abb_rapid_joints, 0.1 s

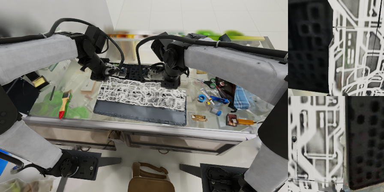R joints 38 118 96 -56 7 -48, 362 -57 85, 23 3 -97, 97 -9 23, 9. L joints -12 107 78 -48 -1 81, 388 232 80, 23 -3 -97, -97 4 -23, 9. Camera 54 0 550, 45 9 -89, 9 -99 -5
T_ROB_R: MoveAbsJ [37.7,118.5,96.0,-56.5,7.2,-47.9], vmax, fine, tool0;
T_ROB_R: g_MoveTo 9.1;
T_ROB_L: MoveAbsJ [-12.0,106.7,77.9,-48.5,-0.7,80.7], vmax, fine, tool0;
T_ROB_L: g_MoveTo 9.0;

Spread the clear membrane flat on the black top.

T_ROB_R: MoveAbsJ [36.4,125.0,102.8,-56.1,9.5,-50.4], vmax, fine, tool0;
T_ROB_R: g_MoveTo 0.0;
T_ROB_L: MoveAbsJ [-10.7,112.1,82.1,-45.7,-1.3,82.5], vmax, fine, tool0;
T_ROB_L: g_MoveTo 0.0;
